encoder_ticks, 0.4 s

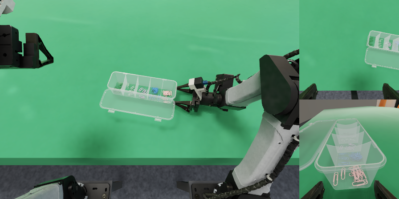R joints -8 125 48 16 -80 -59, 355 -112 31, 22 96 -15, 97 -23 -4, 71. L joints 13 78 99 -83 7 10, 282 274 322, 49 -1 -87, 1 -100 2, 93. Camera 54 7 568, 46 -1 -89, 0 -100 1
1957,3474,2597,2229,1140,1381,71,2191,2932,3174,1104,2124,2167,93

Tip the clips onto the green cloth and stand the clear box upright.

1957,3461,2601,2218,1170,1380,70,2191,2932,3174,1104,2124,2167,93
